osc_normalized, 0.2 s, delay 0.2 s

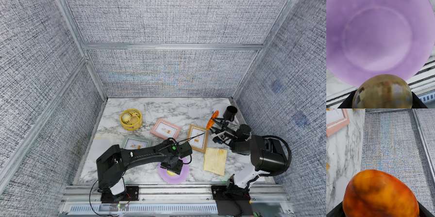R 361 -245 166, 63 77 -2, 9 -4 99, 81. L 105 16 95, -4 -9 -100, -39 -92 10, 61. Camera -125 71 886, 65 -1 -76, -1 -100 0

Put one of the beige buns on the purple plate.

[0.001, 0.000, 0.004, 0.000, 0.000, 0.000, -0.64, -0.001, -0.001, -0.002, 0.000, 0.000, 0.000, -0.22]
